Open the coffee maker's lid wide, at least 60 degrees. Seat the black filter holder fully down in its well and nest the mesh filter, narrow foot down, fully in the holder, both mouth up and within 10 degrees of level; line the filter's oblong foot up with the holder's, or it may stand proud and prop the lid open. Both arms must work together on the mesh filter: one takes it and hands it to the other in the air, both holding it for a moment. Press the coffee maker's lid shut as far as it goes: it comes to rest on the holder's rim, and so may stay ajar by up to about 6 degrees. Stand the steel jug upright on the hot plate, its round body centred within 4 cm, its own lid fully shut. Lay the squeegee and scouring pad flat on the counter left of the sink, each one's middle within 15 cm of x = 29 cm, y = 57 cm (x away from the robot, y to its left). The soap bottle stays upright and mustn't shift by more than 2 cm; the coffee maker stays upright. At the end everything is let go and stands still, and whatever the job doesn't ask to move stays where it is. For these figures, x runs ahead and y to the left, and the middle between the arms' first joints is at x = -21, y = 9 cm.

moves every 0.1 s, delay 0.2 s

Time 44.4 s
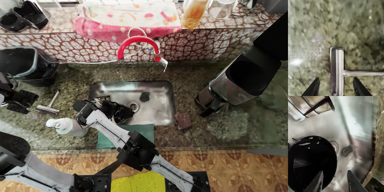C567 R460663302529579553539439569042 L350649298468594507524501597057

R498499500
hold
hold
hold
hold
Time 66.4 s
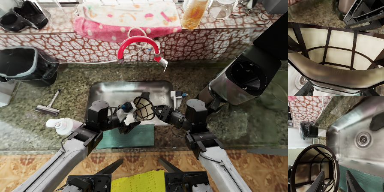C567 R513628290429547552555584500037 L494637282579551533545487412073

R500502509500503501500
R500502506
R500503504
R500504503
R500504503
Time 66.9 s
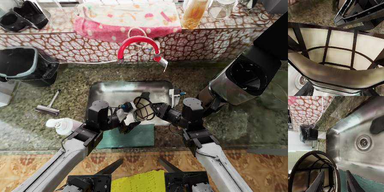C567 R513628292430546554555584499037 L494637282579552533545487412073

R500504502499501500462
R500502501499501500462
R500501501500500500485
L500500500500500500460
L500500500500500500460
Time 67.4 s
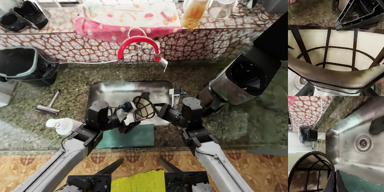C567 R513629293430546555555584498005 L494637282579552533546487412071

L500500500500500500460
hold
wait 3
R500500500 L500500500500500500525
R501500501 L500501500500500500525
L500501500500500500522
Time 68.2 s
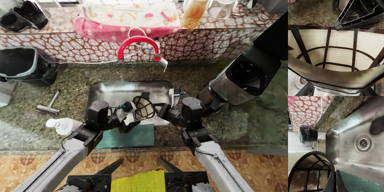C567 R513629293430546555554584499005 L494637282579552533546487412073

hold
R501498499 L494498497
R501498499 L487494494
L477487488
R501498500 L469479483
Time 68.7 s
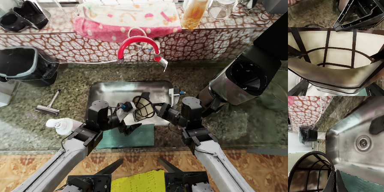C567 R513629293430547554554584498005 L493637283579552534546488412094

R501498500 L474480481
R500498499 L482486481497504499500
R504494499502501499496 L493495483496505499500
R508489500503503498496 L498500485495504499500
R519477500504509496496 L500499488497503498500
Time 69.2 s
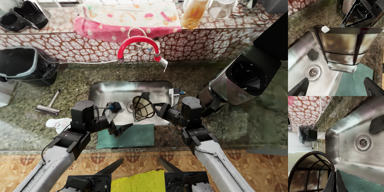C567 R513629293430547554555584497005 L483631281578552536548490413094

R528467502506514494496 L501497491498502498500
R541456503507520491496 L501496492498502498500
R550452504506525490496 L500497492498502498500
R560451504504531489496 L503502498497499500500
R565451504503536490496 L505508506496496502500
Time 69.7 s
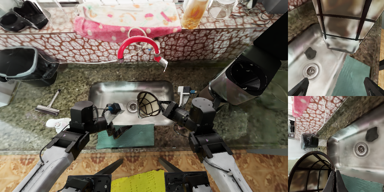C567 R521616293440545566558581497005 L483631279578552534546488412094

R569453504502539492496 L511523521491489508500
R572453505501542494496 L516537536488483513500
R575453505502544496496 L521551555486474517500
R576451504503545497496 L521559566486467520500
R577452503504546499496 L520562574489461520500
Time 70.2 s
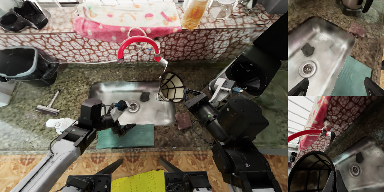C567 R546588297482540590560577478005 L489640285571563532554482417094

R579453504505547500496 L518562577492458519500
R581456502506548500496 L515562576496456517500
R582456499507549499496 L513562574498456516500
R581463495503548496496 L509560564500459514500
R579469492500546494496 L505558555501462512500
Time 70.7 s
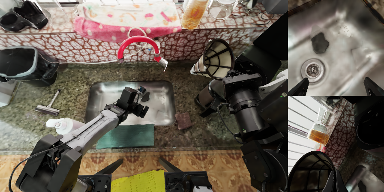C567 R573565300533530590544580458005 L502665311538582543585488448094

R570487489490539490496 L499552538501469511500
R561503487481533488496 L495549527501474509500
R545517487474523488496 L492538515501481508500
R534525488470515489496 L491530509501485507500
R527532490470509493496 L491521503501490506500
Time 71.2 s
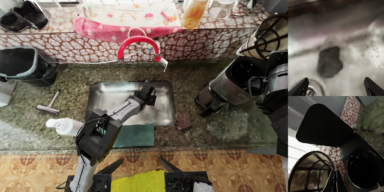C567 R597556300570529565529572436005 L507683328516584553597496477094

R524535493472506497497 L493515501501492505500
R522537497476504503497 L494513499500494505500
R519539500480502508497 L494513498500495504500
R514534500485501509497 L494514497500496504500
R508529500489500508497 L494516496499496505500
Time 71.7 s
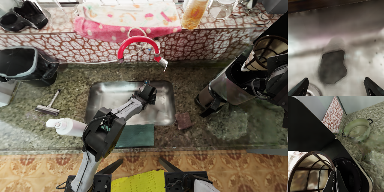C567 R607566299575545549525549417005 L506684330512583554598498482094

R503520500493500505497 L495515496499497504500
R501513500496500503497 L496510497499498503500
R502508500498501502497 L498502500
R503507501 L499497502
R504506500 L500497502
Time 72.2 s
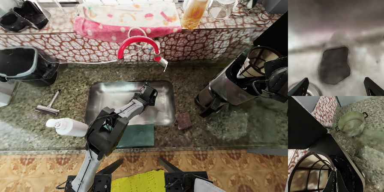C567 R608572299571553546524544413005 L505689328507584553599502485094

R504506500 L500497501
R503506500 L500498501
R502505500 L500498501
R501503500
R501502500 L501498501
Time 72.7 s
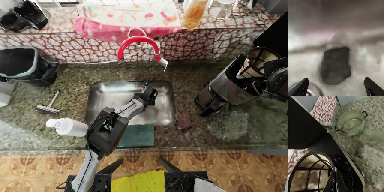C567 R608573299571554545523544413004 L505688328506584554599502486094

L501498501
L501498500
hold
hold
hold
hold
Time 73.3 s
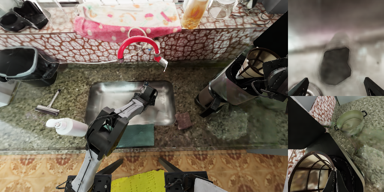C567 R609573299571554545522543413004 L505688329506584554599502486094

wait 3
R501505500500500500506 L500506503
R502511499 L500513506500499498500
R503518499 L501520507
R503520498502500499500 L501527507
R502511498505499497500 L499528504
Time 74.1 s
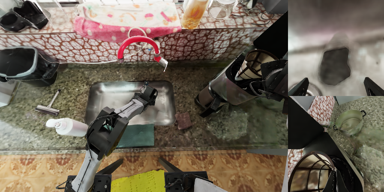C567 R609577299571556543521541411005 L505688329507584554599501485094

R501503498507499497500 L498524503
R501497500507499497500 L498517504
R501497500507499497500 L499513505
R501500500505499497500 L499513505
R501503499504499498500 L498515504
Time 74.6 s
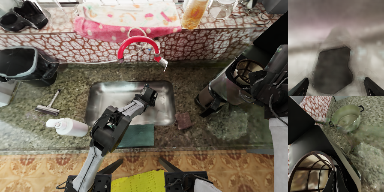C567 R610587298571556542521540411005 L506695329507584553599501485094

R501501499504499498500 L498516504
R500503499503499498500 L498515503
R500502498 L498512503500499499495
R499502498 L497510503500499499495
R499501498 L498509503500499499493
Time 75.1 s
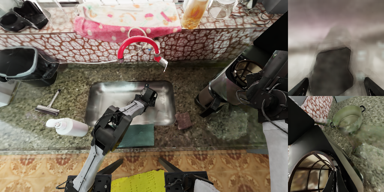C567 R610588299572554543521543412005 L506697330507584554599501485093

R499501498 L497509503500499500493
R499502498 L497510503500499500493
R499502498 L497509502
R499501498 L497508500
R499501499 L497508497
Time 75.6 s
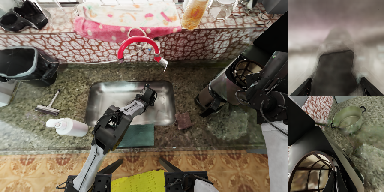C567 R610588299573553544522543413005 L506697331508583555599500485082

L497508496
L497508495
R499501499500499501514 L497508495498499501495
R499501500500499501509 L497508494497499501495
L497507494497500501493
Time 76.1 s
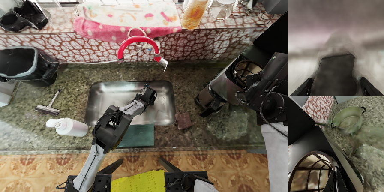C567 R610588298572553544522543412009 L506697332508582556599500486079

R499502499 L498507494497500500493
R499501499 L499507494497500500493
R498501500 L500507493497501500493
R498501500 L501507493497501500493
R499502500 L501507492497501500493
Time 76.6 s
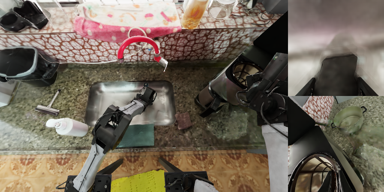C567 R610588298572553545522543413014 L505697333506582557599501487068

R499501499 L502507492497501500493
L502507492497501500495
L502507492497501500495
L502507492497501500506
L502507492497501500500
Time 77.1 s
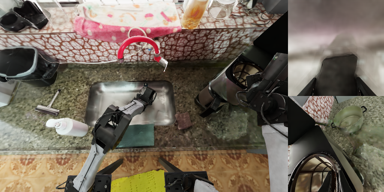C567 R610588298572553545523544413014 L505697333506582557599501488066

R500494500 L502506493497501500500
R500486500 L502507492497501500500
R500473500 L502507492497501500500
R501462501 L502507492497501500500
R503465504 L502507492497501500500
R503476504 L502507492497501500500
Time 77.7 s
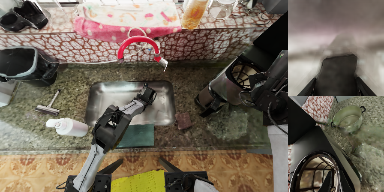C567 R609584297571554545523542412014 L505697333506582557599501488066

R503491504 L502507492497501500500
R503497505 L502507492497501500500
R503497506 L502507492497501500500
R504494507502501499500 L502507492497501500500
R504492508503501498500 L502507492497501500500
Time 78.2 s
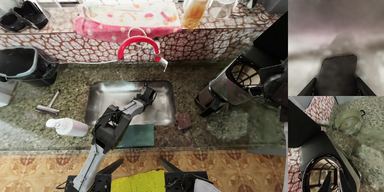C567 R609578296571556544522541412014 L505697333506582557599501488066

R504492508504501498500 L502507492497501500500
R504493507504501498500 L502507492497501500500
R504493505504501498500 L502507492497501500500
R503494504503501498500 L502507492497501500500
R502495502 L502507492497501500500
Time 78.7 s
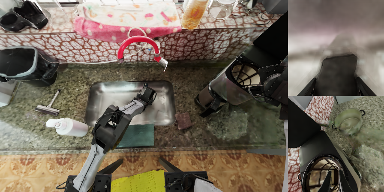C567 R609577297571555544523542412014 L505697333506582557599501488066

R502497501 L502507492497501500500
R501498499 L502507492497501500500
L502507492497501500500
L502507492497501500500
L502507492497501500500
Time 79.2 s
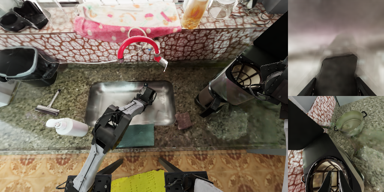C567 R610576298572553545523543413014 L505697333506582557599501488066

L502507492497501500500
L502507492497501500500
R502498500500497500504 L501496496498501500500
R504495501500493499500 L501485500500500500500
R510488503500483496516 L499468499
R514481504500474493514 L498451498
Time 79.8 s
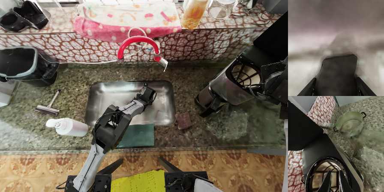C567 R611576298572553545524543413017 L505697333506582557599501488066

R517473505501464488526 L485436493496501502500
R514467507501455483519 L473420492495502502500
R511464511502450477527 L454410493495502503500
R506464515503447473517 L440410491493504504500
R501465518505446470525 L429419486492506505500
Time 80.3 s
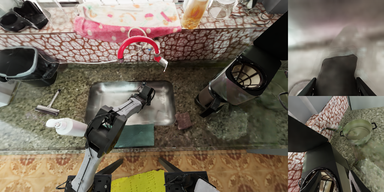C567 R623569296563547562549538422053 L499688328505588548599502487066

R498465519506446468517 L425428481490507506500
R497467520508448466520 L423435476490509506500
R496466518510449464512 L424437476491510506500
R492465515512451462507 L424438476493511504500
R490463512514452460500 L423438477494511503500
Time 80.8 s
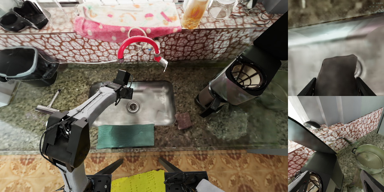C567 R633559298535527589590517459090 L469664325501593536599504487066

R486466512514455460500 L423440479497512501500
R484471511515458461500 L423439482500512500500
R477480518513464466500 L423442485505513498500
R473486524512470471500 L422445487509514497500
R469494532508479481500 L422455488513516495500
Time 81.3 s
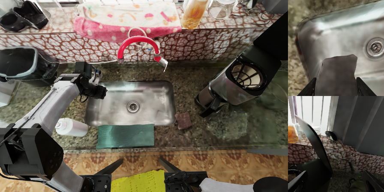C567 R638548303497506600597475504094 L434651318502597524598502483066

R465499540504485489500 L422462490516518494500
R468502539502490495500 L429476494519522494500
R475505534501495498500 L435490498522525495500
R480512519 L453511504521526496500
R481517509 L467524508519525497500
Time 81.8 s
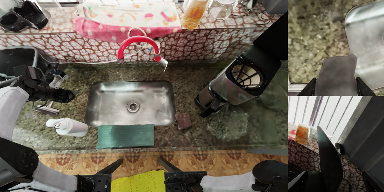C567 R626545318475500597586453522094 L394645311515593534596494473066

R479522496495503493500 L483524513518520500500
R474512485494504483500 L493520516516517502500
R471505476492506473500 L499514515514512503500
R470509473489506469500 L500513513511508503500
R472522472484507469500 L501507510509506503500
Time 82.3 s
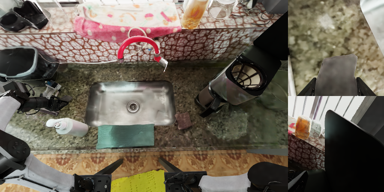C567 R622554321480506598584449521094 L384660310527588540590492458066

R475534473479506471500 L501501508508504503500
R476543470475506473500 L501496508507504503500
R476545467473506474500 L501496506506503502500
R474546462470505477500 L502498503504503502500
R473543459468505479500 L503499502503503501500
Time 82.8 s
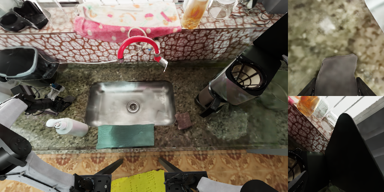C567 R614557312499528596560423523094 L383666312527586544589496454066

R472545455466505482500 L503499501502503501500
R471550451464505485500 L504498500
R474558452468502487500 L504498499
R478562455472500489500 L504498499
R485561465480496491500 L504498499
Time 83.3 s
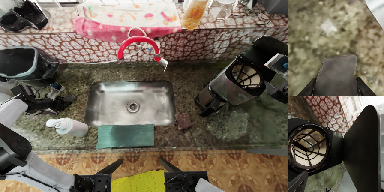C567 R604572298519560578539423550094 L383667313527585546588498453066

R490552476487493492500 L504498499
R494539487494493493500 L504498499
R496526494499494495500 L503498498
R497515498502495496500 L502498498
R497509499503496498500 L502498497
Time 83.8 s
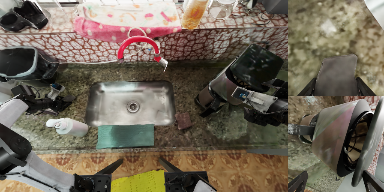C567 R601592288522573564531432567094 L383667313527584546587499451066

R495508498503497499500 L502498498
R495510497502498501500 L501498498
R494509496501498502500 L501498498
R494509496500498503500 L501498498
R493509496499498503500 L501498498
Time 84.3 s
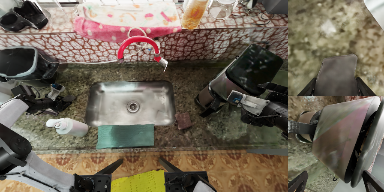C567 R601595288524570567525429566094 L383667313527584547587499451066

R493508496499498504500 L500498498
R492508495499498504500 L500498498
R492508495499498504500 L500498498
R492508495499498504500 L501498498
R492508496498498504500 L500498499
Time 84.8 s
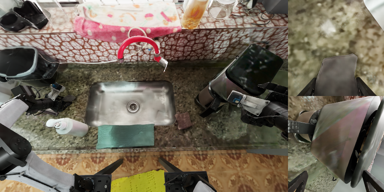C567 R602595288525569568525428565094 L383667313527584547587499451066

R493508496498498504500
R494507497498499503500 L499498501
R495506498498499503500 L499499501
R496506498498499502500 L499499501
R497505498498500502500 L498499501
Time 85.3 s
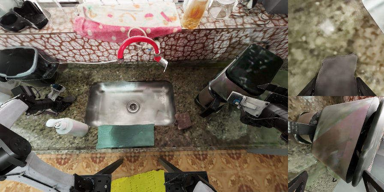C567 R601595288523569569525427564094 L384667312528585546587498451066

R497505498498500502500 L498499501
R498504498 L498499501
R498504499 L499499501
R498504498 L499499502
R498504499 L499499501
R498504498 L498499501
R498504498 L498499501
R498503499 L499499501
R498504499 L499499502
R499503499 L499499501
R499503499 L499499501
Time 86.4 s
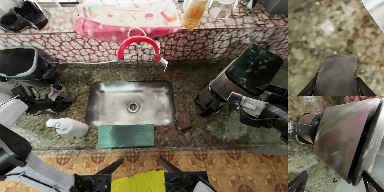C567 R601596288523569568526428564094 L384667312528585546587498451066

R499503499
R499496497
R499489495500500500500
R496476486 L500492500500500500522
R495463480 L500486500500500500522
R495456476503500498500 L498472497500500500513
R498450477506500495500 L495458496
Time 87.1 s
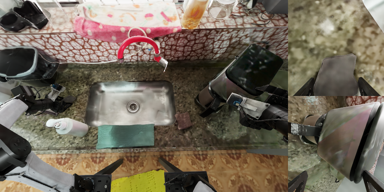C567 R598595285520573566528432567095 L384666312527585545587497452081

R502452485509500492500 L491450497504501501500
R505454493511499490500 L488449496505501502500
R508461502512499489500 L489461495504502501500
R512464507512499489500 L494473496503502500500
R514465511513500488500 L498484499503503500500
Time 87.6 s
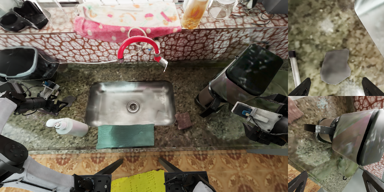C567 R593590273514579559533440572095 L382653308526586544588497453087

R515464513514500487500 L499488502504503500500
R516463514514500487500 L498487505505503501500
R516463514514500487500 L497487506505502501500
R516465513514500488500 L496487507505502501500
R514473512512500490500 L496487507506502501500
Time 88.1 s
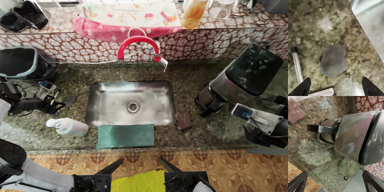C567 R593588273515578560532439572095 L382653306528587541588494452087

R511481511509500492500 L496488507506502501500
R509487511507500494500 L498491505505501500500
R507491509505500496500 L499494505503501500500
R505494506503500497500 L500496504
R502497504 L500498503
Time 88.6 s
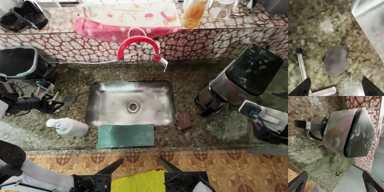C567 R596582275521571567527430566095 L381650307528585544587497451087

R501499502
L501502500
L501502500
R500502499 L501502500
R500502499 L501502500
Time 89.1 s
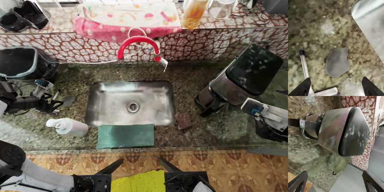C567 R597581276522570568526428565095 L381649308528585545587498451087

R500502499 L501502500
R500503500 L500502500
R500503500 L500502500
R500502499 L500502500
R500502499
R500502500
R500502499
L500502499
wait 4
L500502499
hold
L500502499
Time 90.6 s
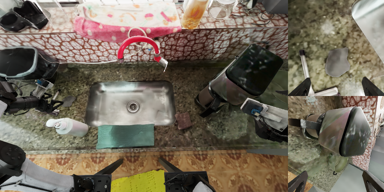C567 R597581276522570568526429565095 L381649308528585545587498451087

hold
hold
hold
hold
hold
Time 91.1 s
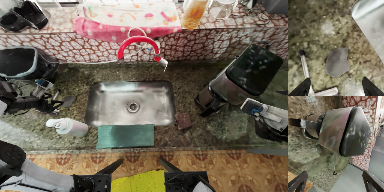C567 R597581276522570568526429565095 L381649308528585545587498451087

hold
hold
hold
hold
hold
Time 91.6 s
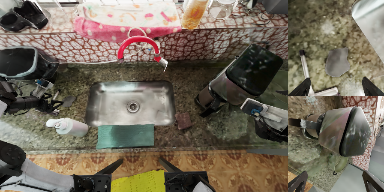C567 R597581276522570568526429565095 L381649308528585545587498451087

done
